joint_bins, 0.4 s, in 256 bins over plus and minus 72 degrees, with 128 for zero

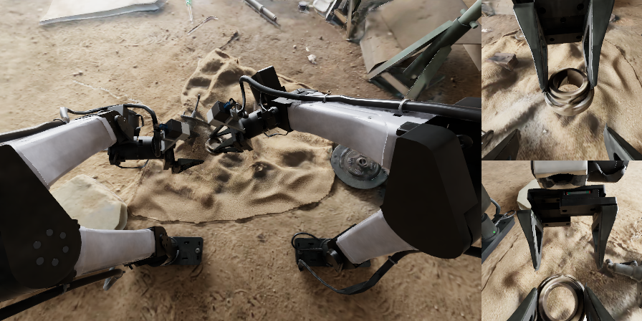R joints 29 105 67 -23 -61 -56, 271 92 169, -22 88 -41, 97 24 -2, 42. L joints 16 91 48 -53 65 99, 266 147 146, 21 -88 -43, -98 -21 -5, 78. Camera 48 21 589, 38 1 -93, 1 -100 0

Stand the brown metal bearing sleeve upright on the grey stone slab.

128 128 128 128 128 128 87 117 123 121 152 127 102 218
